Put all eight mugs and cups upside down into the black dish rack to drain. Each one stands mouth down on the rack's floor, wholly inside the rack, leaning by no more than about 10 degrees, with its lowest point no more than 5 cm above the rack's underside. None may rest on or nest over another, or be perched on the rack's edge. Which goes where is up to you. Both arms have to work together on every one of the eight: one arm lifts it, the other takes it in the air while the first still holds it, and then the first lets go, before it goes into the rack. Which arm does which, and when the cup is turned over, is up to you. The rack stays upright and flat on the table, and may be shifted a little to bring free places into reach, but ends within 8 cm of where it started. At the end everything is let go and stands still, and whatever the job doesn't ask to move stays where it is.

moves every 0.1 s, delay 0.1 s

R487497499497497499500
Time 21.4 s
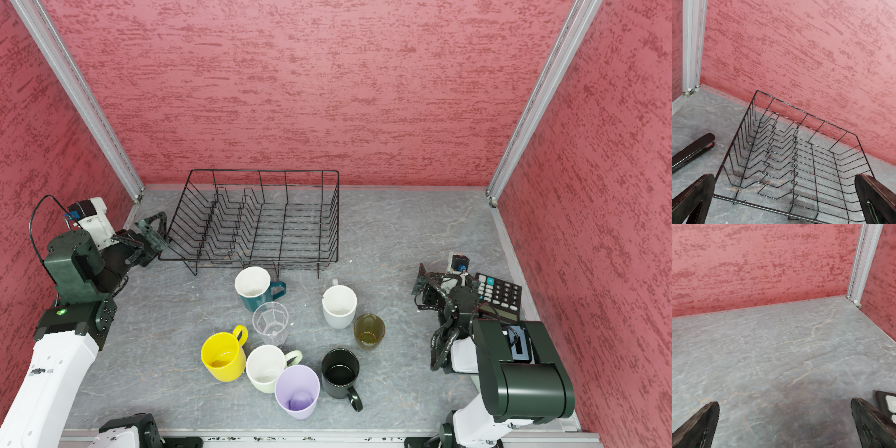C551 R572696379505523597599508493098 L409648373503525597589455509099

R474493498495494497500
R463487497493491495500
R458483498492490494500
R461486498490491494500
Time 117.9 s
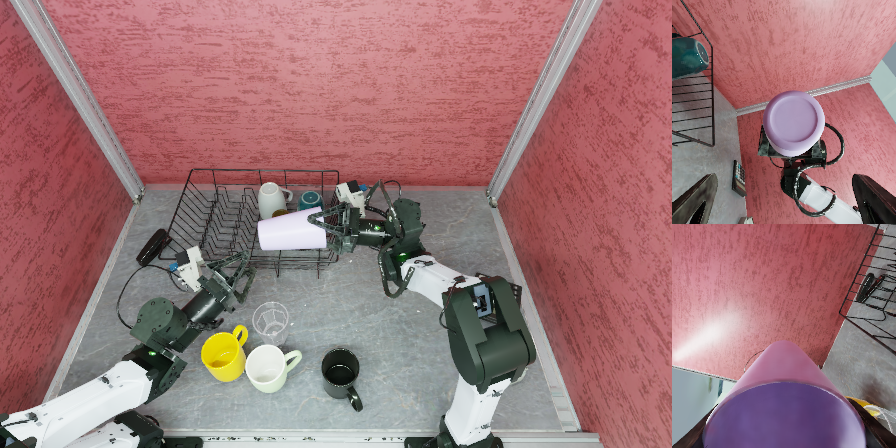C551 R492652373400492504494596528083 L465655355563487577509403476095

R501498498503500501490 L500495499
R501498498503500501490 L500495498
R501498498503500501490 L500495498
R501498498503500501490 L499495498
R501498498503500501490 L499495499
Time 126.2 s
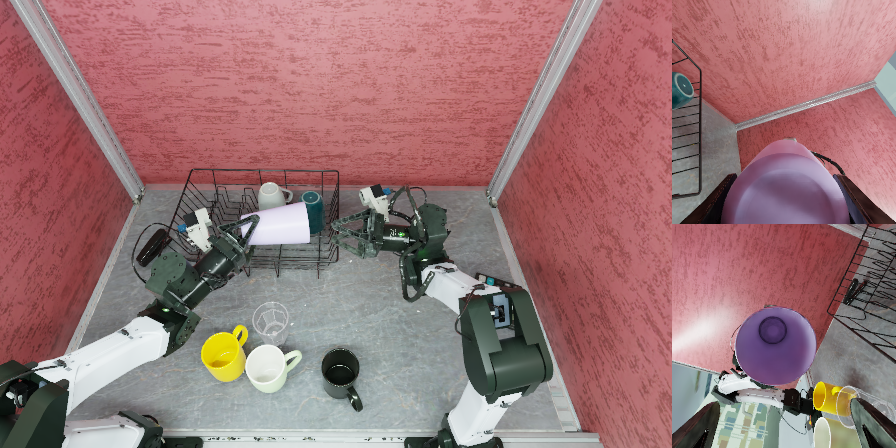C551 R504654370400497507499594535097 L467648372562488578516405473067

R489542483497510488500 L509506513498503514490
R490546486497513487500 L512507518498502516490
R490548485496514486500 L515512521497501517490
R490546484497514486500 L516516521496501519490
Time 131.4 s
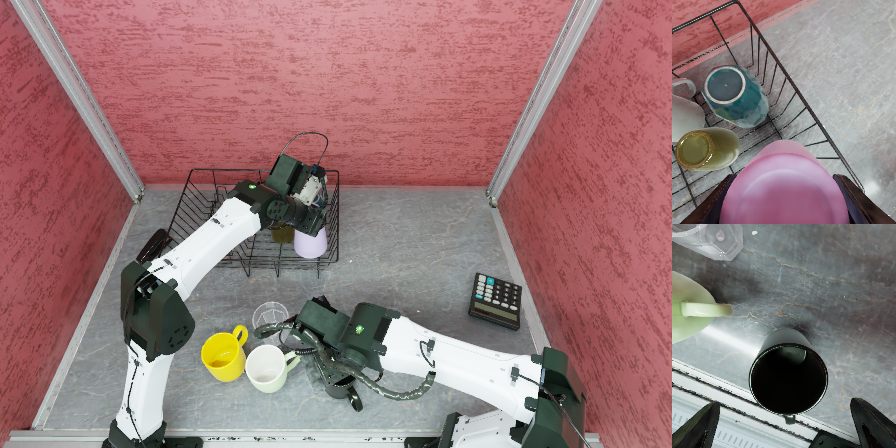C551 R509688318489597521588500547097 L493674398532579552585500447067

hold
hold
hold
hold
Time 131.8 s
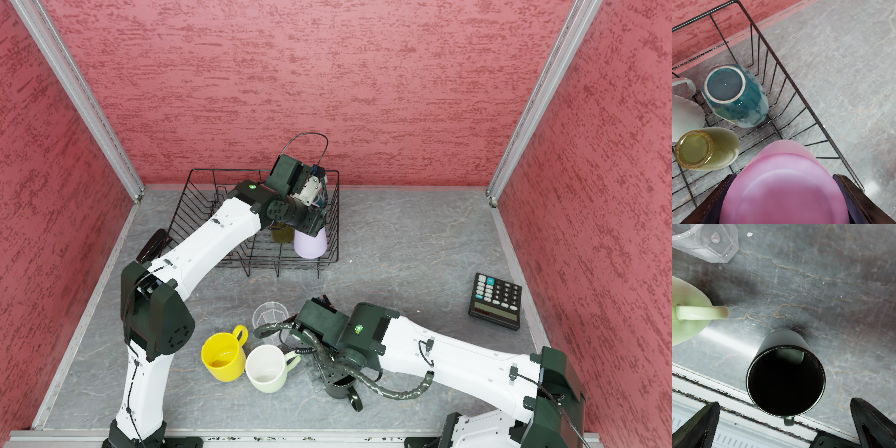C551 R509689318489597522589499546097 L493674398532579552585500447067

R501506501 L499507500501501500490
R501513500 L499514500502500499490
R501524500 L498521500
R502532499 L499512501505500498490
R501529500 L501495504508501495490
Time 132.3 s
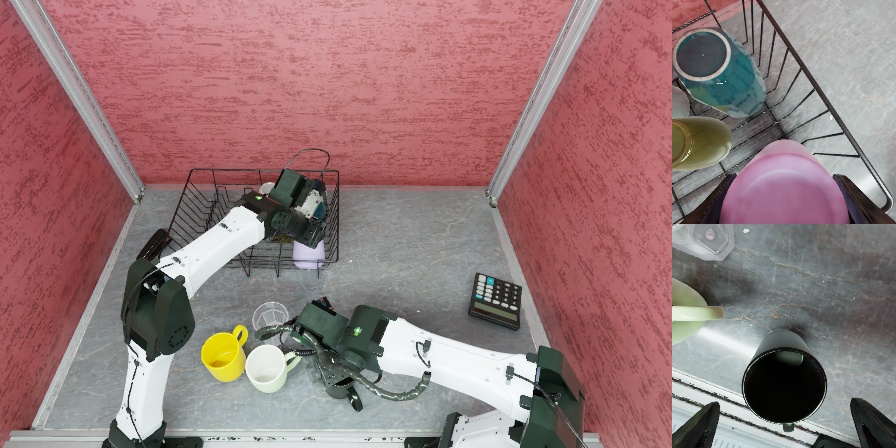C551 R510692318491597522589498545097 L492687397529583548585501447067

R497524501 L502486506509501494490
R495520502 L502485506508501495490
R496519501 L503489507507501496490
R498518501 L503491507507501496490
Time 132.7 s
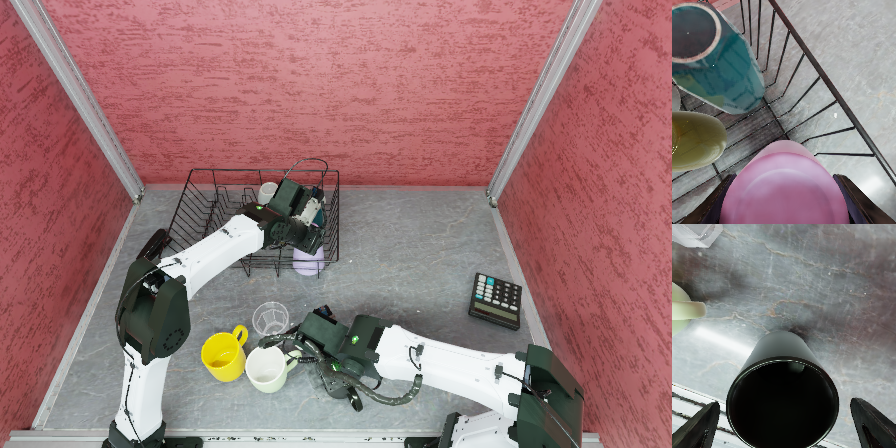C551 R510699318491597522589498545097 L491690396530581550585500448067

R498516501 L503494507506501497490
R499515500 L502496507505501497490
R499515500 L502499506505501498490
R500515500 L502501505504501498490
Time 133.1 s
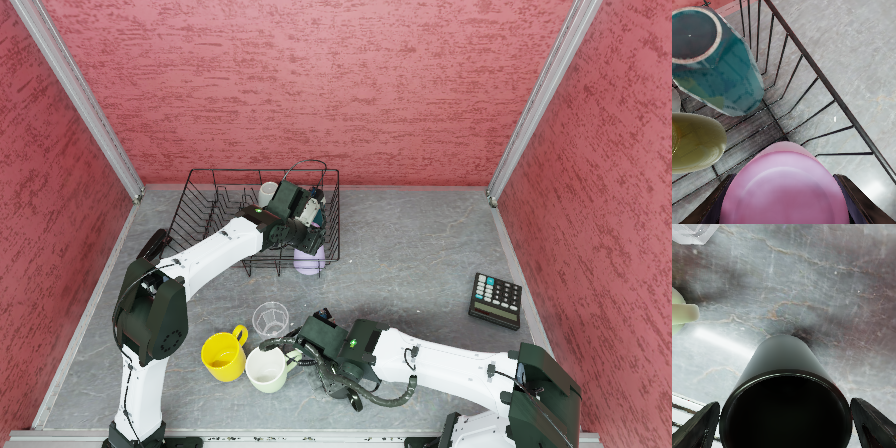C551 R510702318490597522589499545097 L492690397532579552585500448067

R500513500 L501503504503500499490
R500510499 L500503504
R501508499 L500503503
R502507499 L499503502
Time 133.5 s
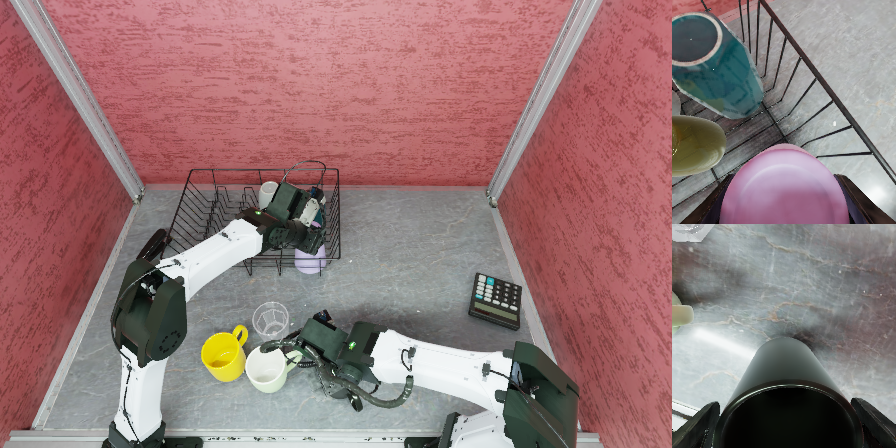C551 R509704318490597523589499545097 L492690398533578554585500448067

R502507499 L499503502
R502507499 L499503502
R502506499 L499503502
R502507499 L499503502
R502507498 L499503502
R502507498 L499503502
R503507498 L499503502
R503507499 L499503501
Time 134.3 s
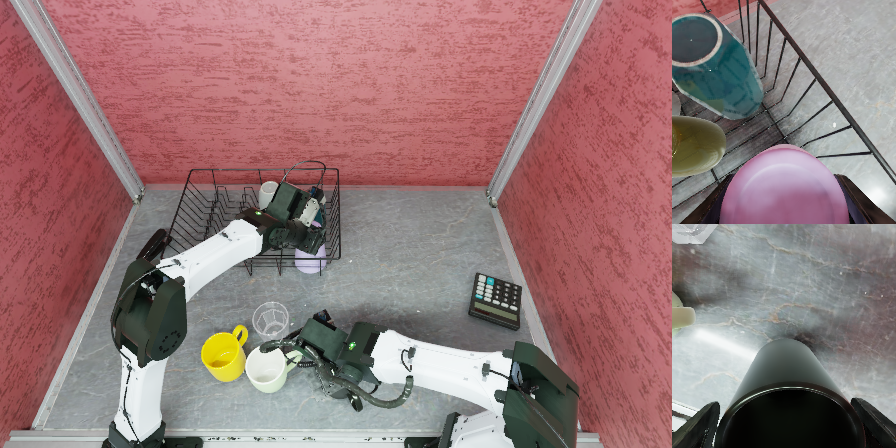C551 R509704318489597523589499545098 L492690398533577554585500448067

R503507499 L499503501
R503507498 L498503501
R502506498 L498503501
R503506498 L498503501
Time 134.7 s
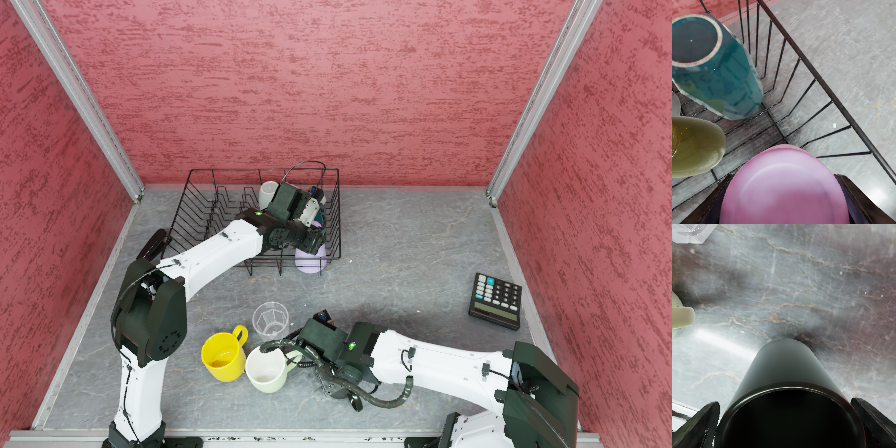C551 R509704318489597523589499545098 L492690398533577554585500448067

R503507499 L498503501
R503507499 L498503501
R503507498 L498503501
R503506498 L498503500
R503506498 L498503501
R503507498 L498503500
R503507498 L498503500
R503506498 L498503500
R503506499 L498503500
R503506499 L498503500
R502506499499499500460 L498503500500501501517
R502506498499499500460 L498503500500501501517
R502506498499499500460 L499503499500501501515
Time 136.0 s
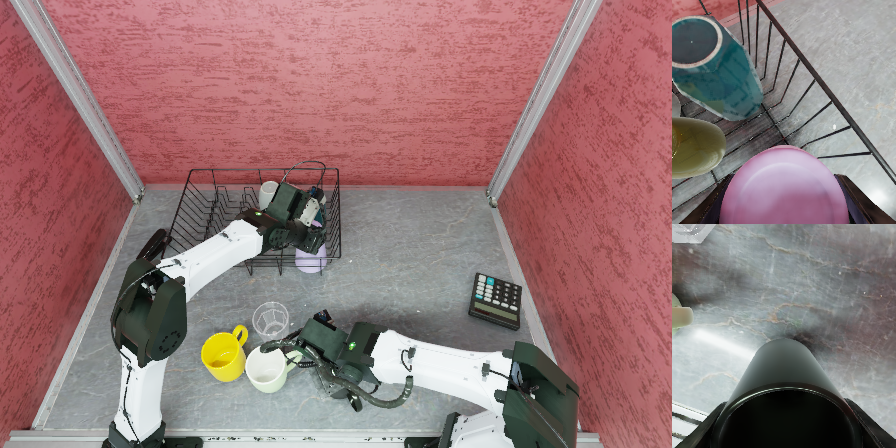C551 R509704319490597523589499545079 L492690398534577555585500448075

R502506498499499500460
R502506498499499500460
R502506498499499500460
R502495498 L499488499
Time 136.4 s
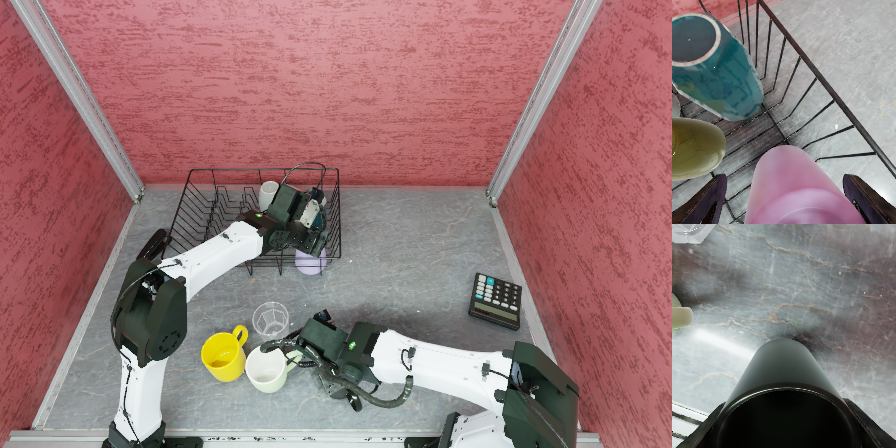C551 R509704319490597523589499545079 L492691398533576555585501447082

R502484498 L499477499
R503470500501498501490 L499461498497500499500
R503458502504496502490 L499448498497500497500
R503456509510493506490 L494451494493500493500
R506458514515490508490 L487463490488499491500
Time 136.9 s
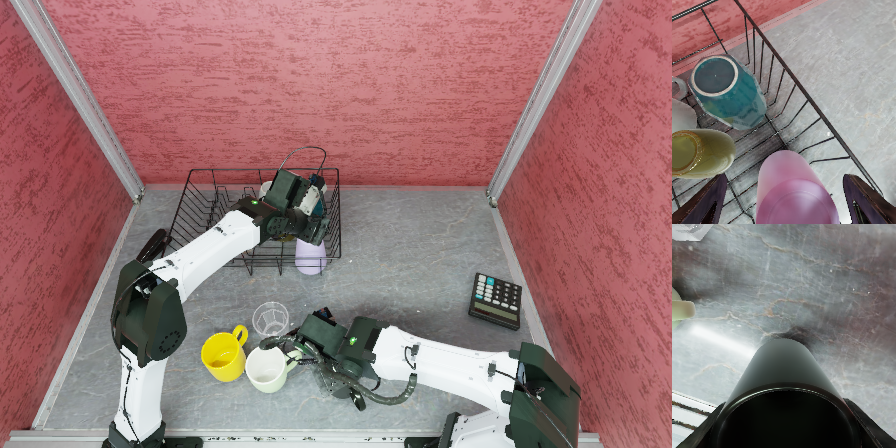C551 R511699318491597522589497546079 L493678400535574557585500447082

R511467519520487508490 L478476485483498488505
R513475522523485508490 L473478483482498485505
R512482523525484508490 L473476481482498482506
R508481526526483509490 L474467478484499479500
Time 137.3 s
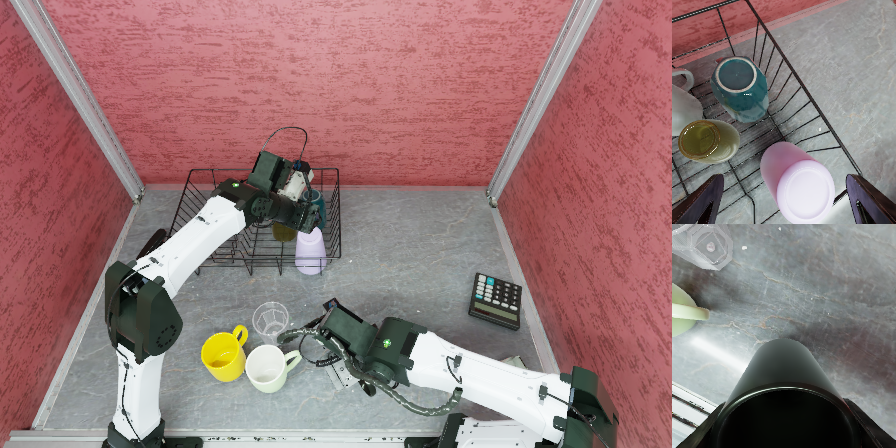C551 R515692322482592534583496555079 L487673400540577549586486451087

R502475529528482512490 L476458476486499477505
R499471531530482513490 L477455474487500476500
R496469530531481514490 L478458474486500477505
R494468528530479515490 L479463474485500477500
